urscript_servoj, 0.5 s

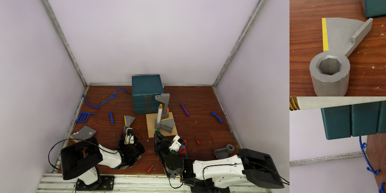R joints 82 73 25 40 63 103, 193 -23 208, 95 32 -7, -10 9 -99, 21. L joints -63 90 20 23 -63 -34, 254 151 50, 92 17 -35, 11 -98 -18, 63. Camera -110 35 874, 64 1 -77, 2 -100 0
servoj([1.4272, 1.2742, 0.4330, 0.7042, 1.1047, 1.7947]) # right
rq_move(202) # right
servoj([-1.0945, 1.5749, 0.3428, 0.4064, -1.1014, -0.5862]) # left
rq_move(93) # left

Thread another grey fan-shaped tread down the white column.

rq_move(203) # right
servoj([-0.9461, 1.8500, 0.2778, 1.1354, -1.0116, -0.2263]) # left
rq_move(90) # left
